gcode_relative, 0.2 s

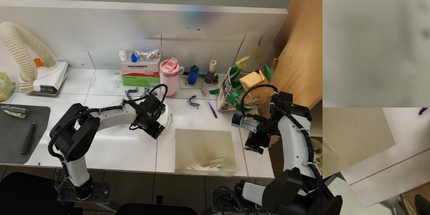R 217 -341 157, 13 14 -98, 91 -40 6, 94. L 295 60 34, 21 -22 -95, -60 -80 5, 94. Camera -123 -6 884, 53 3 -85, 6 -100 0

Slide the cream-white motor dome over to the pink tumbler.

T1 G91 G1 X-4.1 Y1.1 Z-12.7 A0.3 B0.7 C5.9 S94.0
T2 G91 G1 X19.1 Y-12.0 Z-0.5 A-0.1 B-0.2 C0.0 S94.0
